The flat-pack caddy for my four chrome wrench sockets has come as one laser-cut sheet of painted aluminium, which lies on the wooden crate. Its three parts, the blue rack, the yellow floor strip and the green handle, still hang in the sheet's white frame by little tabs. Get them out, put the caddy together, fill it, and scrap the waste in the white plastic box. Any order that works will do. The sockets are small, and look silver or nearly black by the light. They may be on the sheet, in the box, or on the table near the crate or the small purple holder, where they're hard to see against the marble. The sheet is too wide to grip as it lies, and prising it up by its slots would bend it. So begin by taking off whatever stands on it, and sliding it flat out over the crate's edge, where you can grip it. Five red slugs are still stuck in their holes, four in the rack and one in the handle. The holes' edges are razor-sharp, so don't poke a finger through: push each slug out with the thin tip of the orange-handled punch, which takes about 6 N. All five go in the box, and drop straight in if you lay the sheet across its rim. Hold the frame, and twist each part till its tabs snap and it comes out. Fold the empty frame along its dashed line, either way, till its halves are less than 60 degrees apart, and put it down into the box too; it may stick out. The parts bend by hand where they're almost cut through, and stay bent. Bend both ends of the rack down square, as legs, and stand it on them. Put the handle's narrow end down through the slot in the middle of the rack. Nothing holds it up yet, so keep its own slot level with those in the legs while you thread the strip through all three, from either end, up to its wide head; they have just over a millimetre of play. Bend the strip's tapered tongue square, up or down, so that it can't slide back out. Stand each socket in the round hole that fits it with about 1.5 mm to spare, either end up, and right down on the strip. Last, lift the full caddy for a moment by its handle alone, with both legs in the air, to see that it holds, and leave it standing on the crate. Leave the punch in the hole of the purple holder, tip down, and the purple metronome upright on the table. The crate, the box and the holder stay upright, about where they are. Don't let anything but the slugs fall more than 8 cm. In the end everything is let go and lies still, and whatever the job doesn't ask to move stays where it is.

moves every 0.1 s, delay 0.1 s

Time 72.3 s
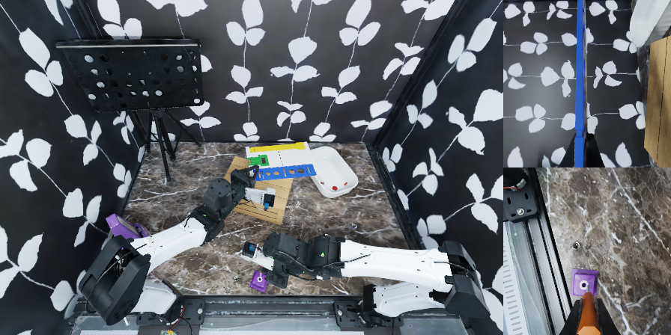C551 R509687301449585515528500596014 L506652370556501583499600499004

R497496498500498503490 L499503501
R498497498 L500502501
R499497499 L500502501
R500497499 L500502500
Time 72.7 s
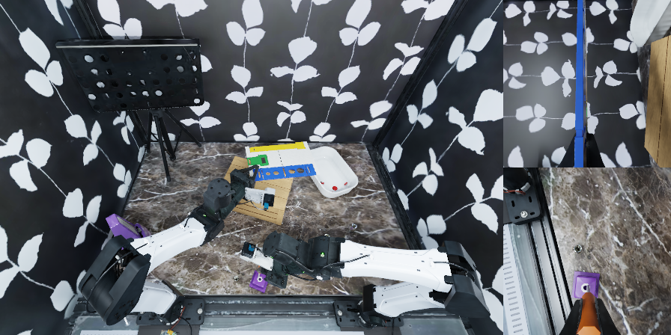C551 R508687301447584514527501596014 L506652370556501583499600499004

R500497500 L500502500
R501497500 L500502500
R501497500 L500502500
L500502500
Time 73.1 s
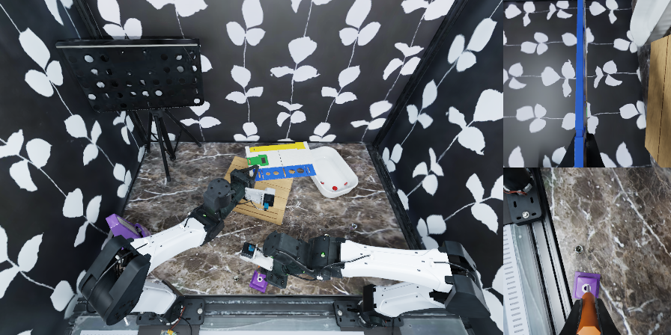C551 R508686300447583514526501596014 L506652370556501583499600499004

L500502500
L500502500
L500502500
L500502500
L500502500
L500502500
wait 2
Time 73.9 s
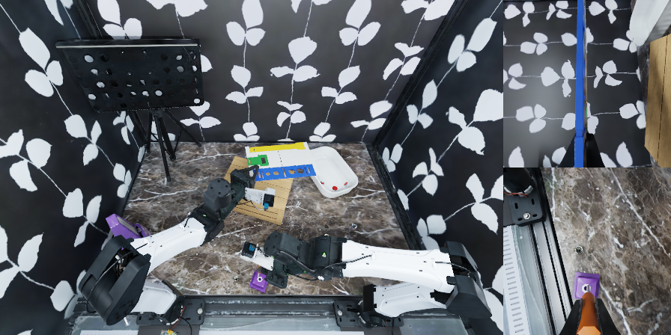C551 R508686300446583514526501596014 L506652370556501583499600499004

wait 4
R502502498
R503504496500499499490
R503504496
R501504497
R500502499
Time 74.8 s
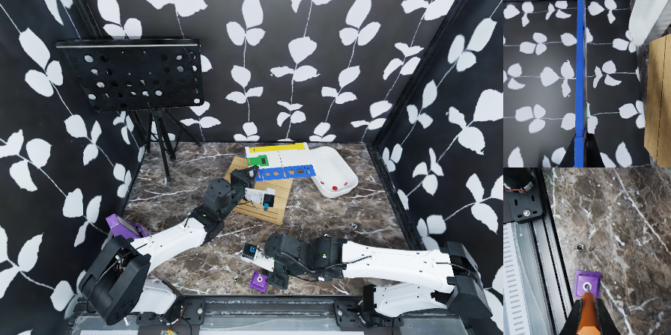C551 R509687300447584514526501597014 L506653370556502583498600499004

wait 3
R499501499
R499501499500500499490
R499503500
R499504501
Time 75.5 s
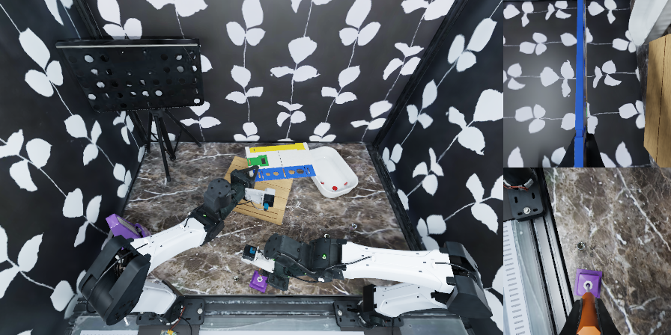C551 R509687299447584513525501597014 L506653370556502583498600499004

R499505501500500498490
R498507501
R498508501499500497490
R498509501499500497490
R498510501499500496490
R498509501499500497490
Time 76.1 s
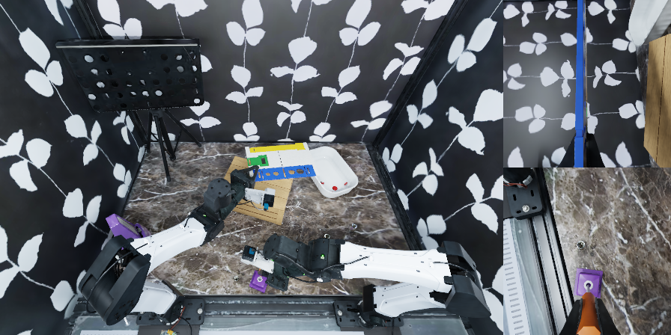C551 R509688299448585513525501597014 L506653370556502583498600499004

R498509501499500497490
R499508501499500497490
R499509501
R499510501
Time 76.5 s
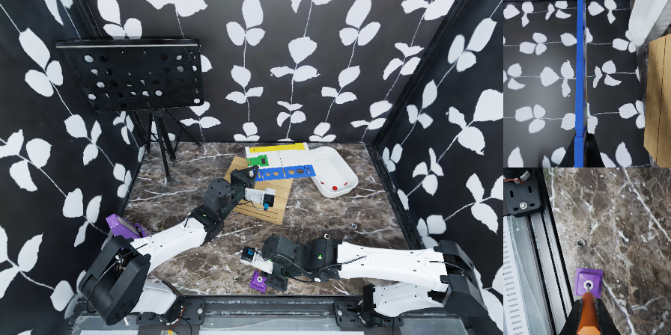C551 R509690299450586512525501597014 L506653370556502583498600499004

R499513501500501499490
R499516501
R499514501
R498511501
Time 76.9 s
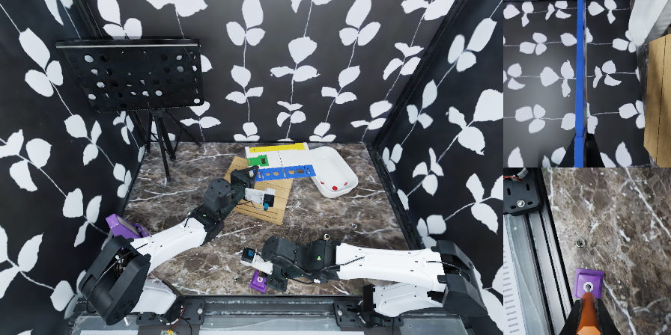C551 R509692299450585513525501597014 L506653370556502583498600499004

R498511501
R498510500
R499509500
R498506501
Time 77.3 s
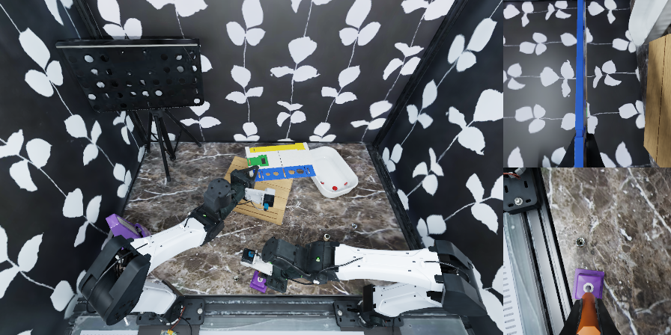C551 R509693299449585513525501597014 L506653370556502583498600499004

R498506501
R498506501
R499506501
R499505501
